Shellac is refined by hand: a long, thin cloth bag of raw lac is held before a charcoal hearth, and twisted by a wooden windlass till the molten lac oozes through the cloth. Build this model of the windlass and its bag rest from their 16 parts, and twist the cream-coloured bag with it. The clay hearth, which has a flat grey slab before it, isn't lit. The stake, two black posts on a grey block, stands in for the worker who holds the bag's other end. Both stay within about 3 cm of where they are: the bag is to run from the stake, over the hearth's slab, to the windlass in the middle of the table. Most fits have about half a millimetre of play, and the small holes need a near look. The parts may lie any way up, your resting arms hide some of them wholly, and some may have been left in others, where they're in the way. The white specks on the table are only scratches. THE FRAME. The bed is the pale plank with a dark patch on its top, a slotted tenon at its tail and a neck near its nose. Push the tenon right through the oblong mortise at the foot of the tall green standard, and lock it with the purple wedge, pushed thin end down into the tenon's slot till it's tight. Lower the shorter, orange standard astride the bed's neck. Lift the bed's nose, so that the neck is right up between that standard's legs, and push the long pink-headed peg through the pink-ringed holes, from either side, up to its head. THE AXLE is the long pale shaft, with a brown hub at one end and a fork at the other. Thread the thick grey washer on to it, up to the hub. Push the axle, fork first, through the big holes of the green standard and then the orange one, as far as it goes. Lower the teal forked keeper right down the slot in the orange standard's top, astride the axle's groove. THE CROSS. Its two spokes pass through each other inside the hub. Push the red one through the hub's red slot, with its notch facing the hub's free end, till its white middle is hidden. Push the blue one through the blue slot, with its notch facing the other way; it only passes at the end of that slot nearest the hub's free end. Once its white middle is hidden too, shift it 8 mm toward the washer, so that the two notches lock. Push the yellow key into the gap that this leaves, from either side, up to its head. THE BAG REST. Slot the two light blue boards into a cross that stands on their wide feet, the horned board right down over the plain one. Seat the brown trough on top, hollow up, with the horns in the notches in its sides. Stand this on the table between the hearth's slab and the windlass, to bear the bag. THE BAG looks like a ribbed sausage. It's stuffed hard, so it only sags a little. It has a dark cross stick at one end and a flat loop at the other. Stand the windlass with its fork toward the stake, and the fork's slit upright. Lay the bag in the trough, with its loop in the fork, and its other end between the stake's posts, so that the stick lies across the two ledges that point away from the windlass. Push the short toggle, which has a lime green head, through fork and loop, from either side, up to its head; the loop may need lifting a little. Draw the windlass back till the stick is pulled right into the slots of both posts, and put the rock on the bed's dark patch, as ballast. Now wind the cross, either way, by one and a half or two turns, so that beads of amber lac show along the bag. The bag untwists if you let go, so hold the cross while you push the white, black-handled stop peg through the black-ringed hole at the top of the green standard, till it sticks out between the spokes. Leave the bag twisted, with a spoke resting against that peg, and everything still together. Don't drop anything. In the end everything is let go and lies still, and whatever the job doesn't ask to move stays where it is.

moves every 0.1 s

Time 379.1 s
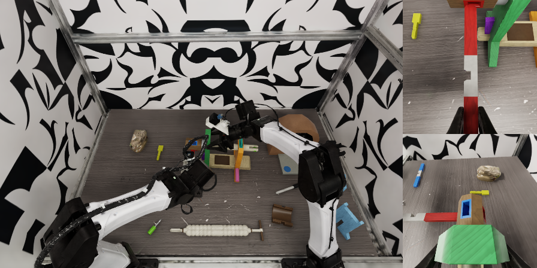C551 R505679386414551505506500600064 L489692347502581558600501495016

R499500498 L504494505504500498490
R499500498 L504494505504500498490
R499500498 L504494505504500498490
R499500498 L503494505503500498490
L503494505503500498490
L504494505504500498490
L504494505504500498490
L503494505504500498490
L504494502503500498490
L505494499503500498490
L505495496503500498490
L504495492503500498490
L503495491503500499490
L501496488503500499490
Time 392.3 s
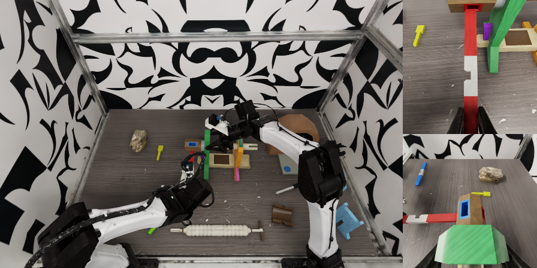C551 R505679385414551504503498600064 L488697346504568573600501494016

R501502502498502499490
R501502502
R501501502
R502501503
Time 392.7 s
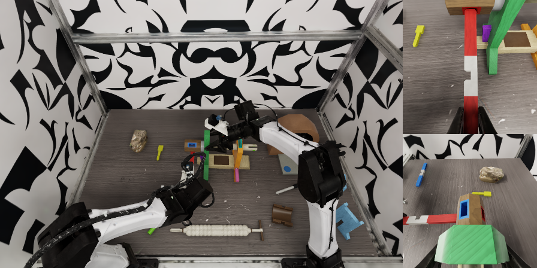C551 R504679384414551503503500600064 L489696346504567574600500494016

R502501504
R504500506 L498503498
R504499507 L498503498
R504499507 L498503498
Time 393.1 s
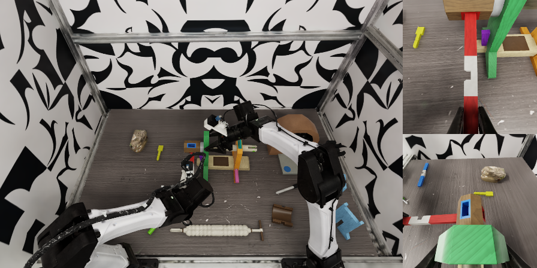C551 R504679384414551502503500600064 L489696346504567574600500494016

R504499506 L499503498
R503499506 L499502498
R503499506 L499501498
R503499505 L500500499498499501490
R502499505 L500498499
R501499504 L500498499
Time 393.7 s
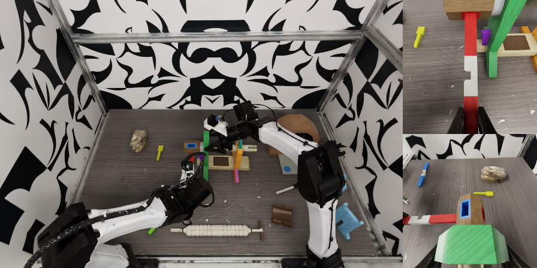C551 R504679384414551502503501600064 L489696346504568574600501494016

R502499504 L501497499
R502500504 L501497500498499500490
R501500504 L501496501497498499490
R501500504 L500496502497498499490
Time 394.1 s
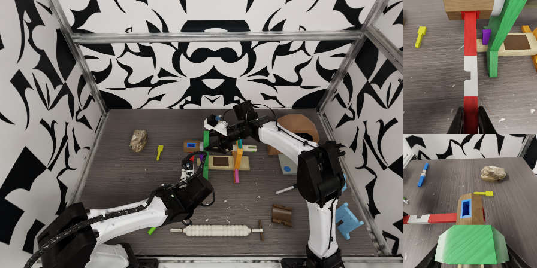C551 R504679384414551502503501600064 L488695346503568573600501495016

R501499504 L501496502497498499490
R501500503 L502497503497499499490
R501500503 L502497503497499499490
R501500503 L502498504497499499490
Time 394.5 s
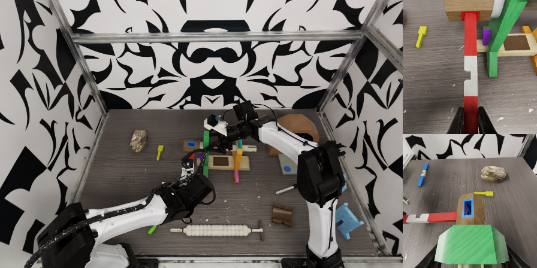C551 R504679384414551502503501600064 L488694346503569572600501495016

R501500503 L502498504497499499490
R501500503 L502498504497499499490
R501500503 L502499504
R501500502 L502500503
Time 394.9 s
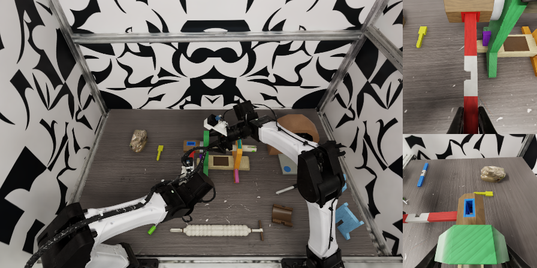C551 R504679384414551502503501600064 L488693347503570571600501496016

R501500502 L502501503
R501500502 L502501503
R501500502 L502501502
L502502502
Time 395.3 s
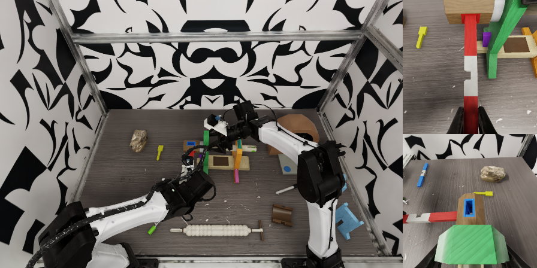C551 R504679384414551502503501600064 L489693347502571571600501496016

L501502500
L501502499
hold
hold
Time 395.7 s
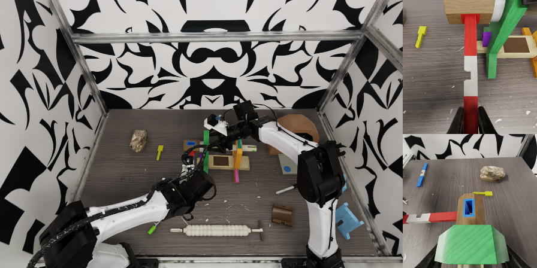C551 R504679384414551502503501600064 L489693348502571570600500497016

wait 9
L499501500
L500500501
L499499503499501500490
L500498505
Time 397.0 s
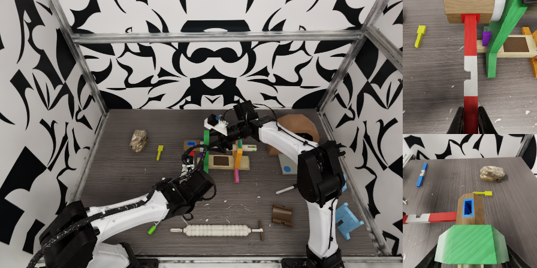C551 R504679385414551503503500600064 L489693348503571570600499496016

L500497507498501500490
L499496508
L499496508
R498500497 L498496508499501500490
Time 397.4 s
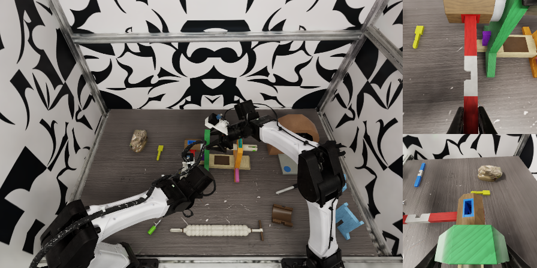C551 R505679386414551504505500600064 L489692349504573568600499496016

R498500496 L498495510
R497500496 L498495511498500500490
R497500495 L499494513
R497500494 L499494515498499500490
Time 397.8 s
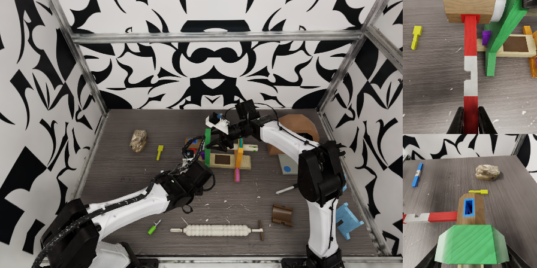C551 R505679387415552506507500600064 L490691351505575566600498495016

R497500494 L498494516498499500490
R496500492500497501490 L497494517498499501490
R495500491500496501490 L497495518
R495500490500495501490 L496495519499498501490
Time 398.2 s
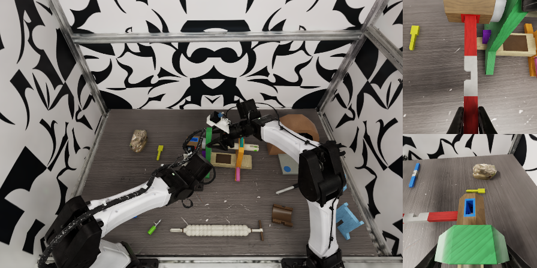C551 R506679388415552508510500600064 L490689352506578562600498494016

R494500489500495501490 L496496518
R493500488500495501490 L496496520
R493500488500495501490 L496495522502497501490
R493500488500494501490 L496494523503497501490
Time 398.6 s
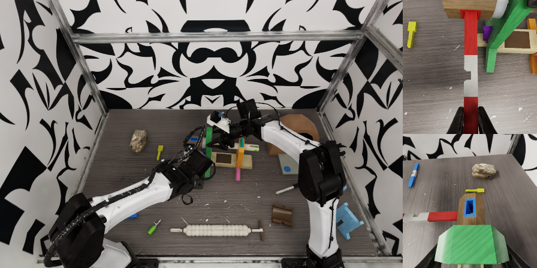C551 R507679389415552508510500600064 L490690353505582557600498493016

R494500488500495501490 L496493522504497500490
R494500488500495501490 L496493522507497500490
R494500488500495501490 L497492522508497500490
R494500488500495501490 L497492522508497500490
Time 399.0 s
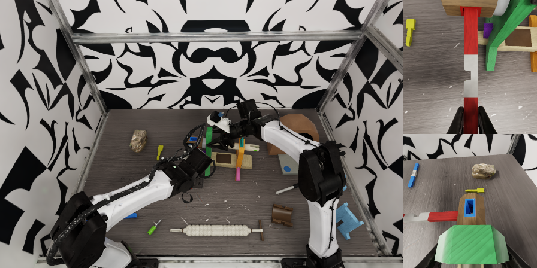C551 R507679389415552508510500600064 L490690353506583555600498493016

R494500488500495501490 L497492522508497500490
R494500488500495501490 L497492522508497500490
R494500488500495501490 L497492522508497500490
R494500488500495501490 L497492522508497500490
R494500488500495501490 L497492522508497500490
R494500488500495501490 L497492522508497500490
R494500488500495501490 L497492522508497500490
R494500488500495501490 L497492522508497500490
R494500488500495501490 L497492522508497500490
R494500488500495501490 L500500500500500500490
R494500488500495501490
R494500488500495501490
R494500489500495501490
R494500489500495501490 L499500501501501500490
R494500489500495501490 L500500500501502500490
R494500489500495501490 L498500500501504501490
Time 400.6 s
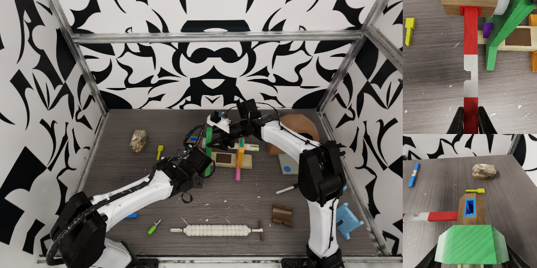C551 R507679389415552508509500600064 L490690353506584555600497493016

R494500489500495501490 L496499500501505501490
R494501489500496501490 L494499501502506501490
R494501490499496500490 L492500502502506500490
R495501491499497500490 L494500504503505500490
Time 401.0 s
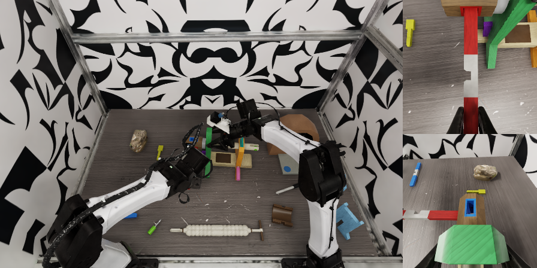C551 R506679388414551507507499600064 L489689352508584554599498489016

R495501491498497500490 L496500505503504500490
R495501492498498500490 L498499506503502500490
R495502492498498500490 L499499507503502499490
R495501492498498500490 L499498509503501499490
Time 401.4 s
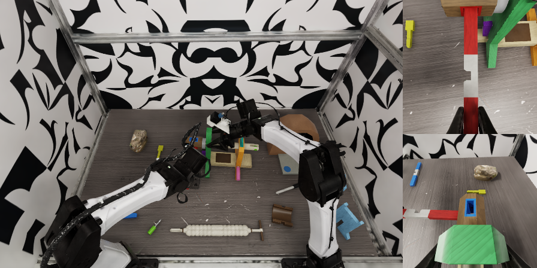C551 R506679388414551507507498600064 L488689352508584554599498488016

R495501492498498500490 L500498510503501499490
R495502491498498500490 L500498512503501499490
R495501492498498500490 L500497513
R495501492498498500490 L501497515
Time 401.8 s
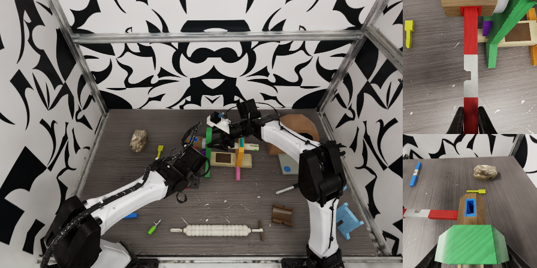C551 R506679388415551507508499600064 L488689352509584554599498487016

R495501491498497500490 L501496516
R495501491498497500490 L502496517503500500490
R495501491498497500490 L502496519503500500490
R495501491498497500490 L503496520504500500490
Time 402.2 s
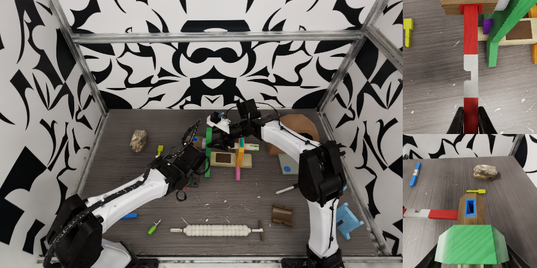C551 R506679388415551507508499600064 L488690352508586551599498486016

R495501491498497500490 L503495522505500499490
R495501491498497501490 L503494522506500499490
R495501491498497501490 L503493522507500498490
R495501491498497500490 L503493522508499498490
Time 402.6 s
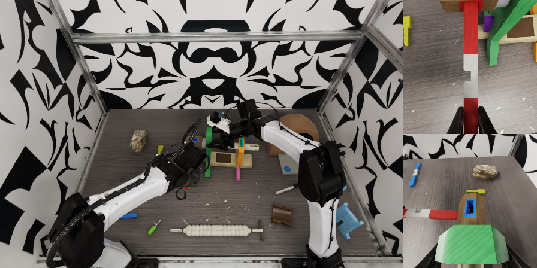C551 R506679388415552507508499600064 L488690352508587549599499486016

R495501491499497500490 L504493522508499498490
R495501491499497501490 L504493521508499498490
R495501491498497501490 L504493521508499498490
R495501491498497501490 L504493521508499498490
R495501491499497501490 L504493521508499498490
R495501491499497501490 L504493522508499498490
R495501491498497500490 L504492521508499498490
R495501491498497501490 L504493521508499498490
R495501491499497501490 L504493521508499498490
R495501491499497501490 L504492521508499498490
R495501491498497500490 L500500500500500500490
R495501491498497501490
R495501491499497501490
R495501491498497500490
R495501491498497500490 L501500500500500500509
R495501491498497500490 L502500500
R495501491498497500490
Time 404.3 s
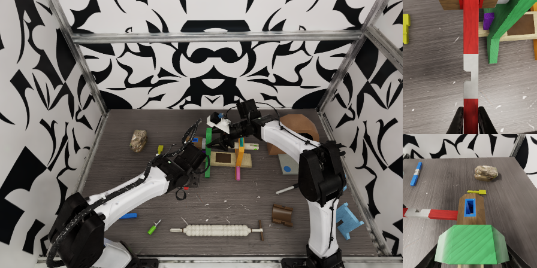C551 R506678388414551506506497600064 L488691352508588548599499486016

R495502492 L502499502
R496502494497500500490 L503498503503500499500
R496503494496500500490 L503496504505500499500
R496503494496500500490 L503496505507500498500
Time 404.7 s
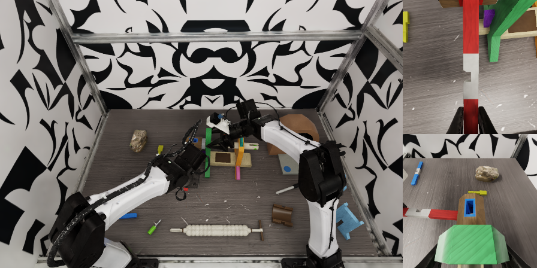C551 R506678387414551506505497600064 L487691351508588547599499485016

R496503494496500500490 L502496505509499498500
R496503494496500500490 L503495506511498498500
R497503495496500500490 L503492506512498497500
R497503495496500500490 L503491506513498497500
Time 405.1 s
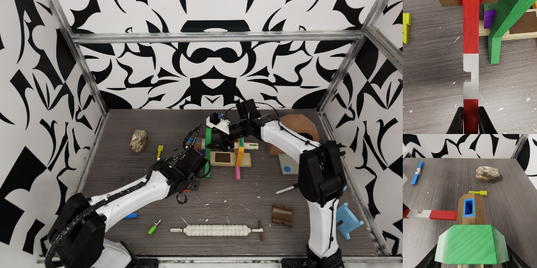C551 R506678387414551506504496600064 L488693351507586551599500486016

R497503495496501500490 L503489506513498496500
R497503496495501500490 L504487507514498496500
R498503497495502500490 L504485508514498496500
R499504498495502500490 L505483509514499496500
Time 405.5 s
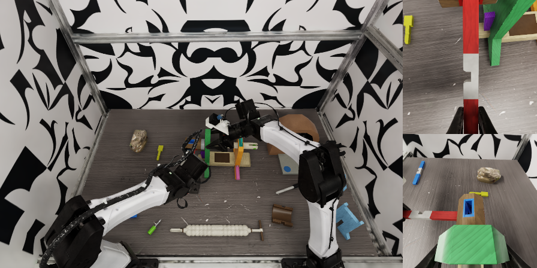C551 R505678386414551505503495600064 L487694351506583556599501488016

R500504498494502500490 L505481511513499495500
R500504499494502500490 L505479512513499495500
R500504499494502500490 L505478513512499495500
R500504499495502500490 L506477514512498495500
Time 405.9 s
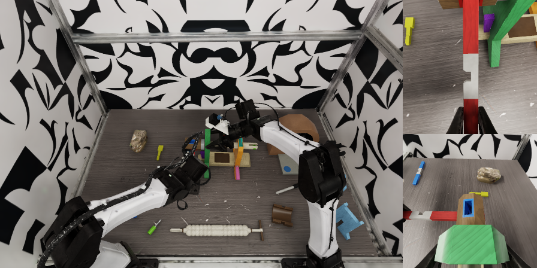C551 R505678386414551505503496600064 L487694351506582557599501488016

R500503499495502500490 L506476515513498495500
R500503498496501500490 L506475516513498494500
R500502498497501500490 L507474517513498494500
R500502498 L506473518514497494500
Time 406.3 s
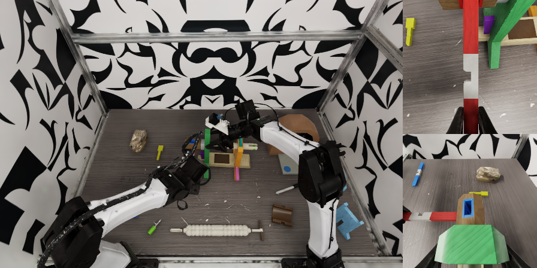C551 R505678386414551506505498600064 L487694351506581558599501488016

R500502498 L505472520514497494500
R500501498 L505472521514497494500
R500500498 L506472522514497494500
L507472522514498494500
L507472523514498494500
L507472523514498494500
L508472523514498494500
L507472523514498494500
L507472523514498494500
